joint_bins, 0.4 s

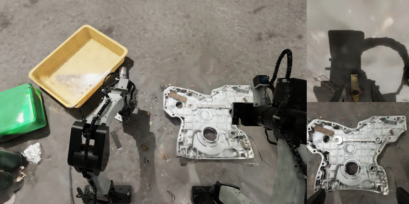R joints -13 77 98 -85 -7 -11, 273 -268 306, 45 2 -89, 1 -100 -2, 94. L joints -10 112 75 -52 0 -74, 347 171 24, 1 0 -100, 90 -43 1, 34. Camera 63 36 885, 38 0 -92, 1 -100 0

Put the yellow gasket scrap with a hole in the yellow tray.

128 128 128 128 128 128 255 128 128 127 129 128 128 92
